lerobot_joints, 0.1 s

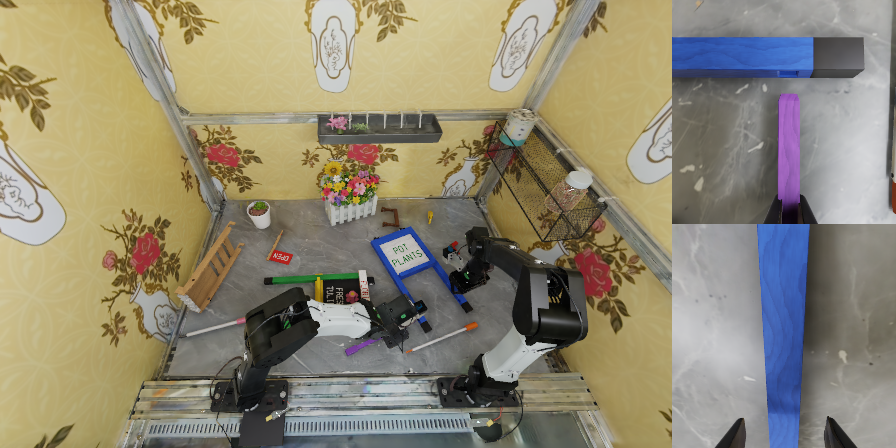R joints -9 97 60 -50 -1 -30, 291 -337 48, 5 3 -100, 38 -93 -1, 45. L joints -71 111 66 -14 -4 0, 170 -115 35, 24 -44 -86, -92 -39 -5, 11. Camera -140 64 889, 65 0 -76, -1 -100 -1
{"right_j1.pos": -8.6, "right_j2.pos": 96.9, "right_j3.pos": 60.2, "right_j4.pos": -50.0, "right_j5.pos": -0.9, "right_j6.pos": -30.3, "right_grip.pos": 48, "left_j1.pos": -70.9, "left_j2.pos": 111.4, "left_j3.pos": 66.3, "left_j4.pos": -13.9, "left_j5.pos": -3.5, "left_j6.pos": -0.3, "left_grip.pos": 11}

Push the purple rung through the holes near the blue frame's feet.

{"right_j1.pos": -8.7, "right_j2.pos": 98.1, "right_j3.pos": 57.2, "right_j4.pos": -45.7, "right_j5.pos": -0.9, "right_j6.pos": -30.4, "right_grip.pos": 49, "left_j1.pos": -70.9, "left_j2.pos": 111.4, "left_j3.pos": 66.3, "left_j4.pos": -13.9, "left_j5.pos": -3.5, "left_j6.pos": -0.3, "left_grip.pos": 0}
